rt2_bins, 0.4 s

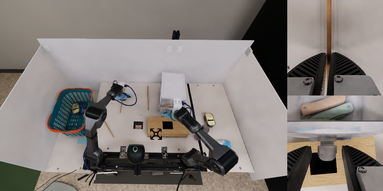R 246 -192 306, 44 1 -90, -7 -100 -4, 48. L 446 168 189, 30 1 -95, -6 -100 -2, 6. Camera -193 -8 1178, 56 1 -83, 1 -100 0

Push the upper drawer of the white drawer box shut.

0 128 128 128 128 128 128 119 129 128 134 129 127 129 255
